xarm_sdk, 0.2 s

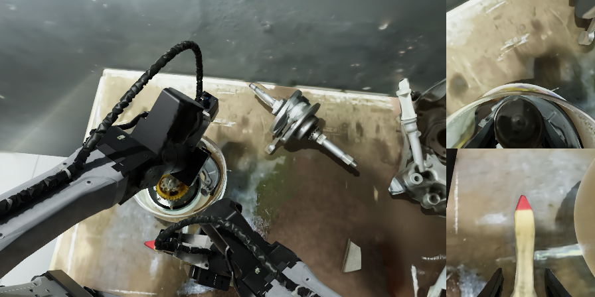R 134 63 14, -2 61 -80, 100 1 -2, 45. L 308 103 77, 42 -17 -89, -37 -93 0, 49. Camera 93 -5 700, 35 8 -93, 22 -97 0
right.set_servo_cartesian([134.1, 62.8, 14.1, -178.6, -37.3, 89.5])
right.set_gripper_position(415)
left.set_servo_cartesian([307.6, 103.0, 76.8, -179.8, -27.0, -21.9])
left.set_gripper_position(447)

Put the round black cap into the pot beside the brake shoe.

right.set_servo_cartesian([135.6, 67.2, 14.2, -180.0, -37.3, 89.3])
right.set_gripper_position(405)
left.set_servo_cartesian([307.1, 103.8, 67.8, -179.7, -27.0, -22.1])
left.set_gripper_position(49)
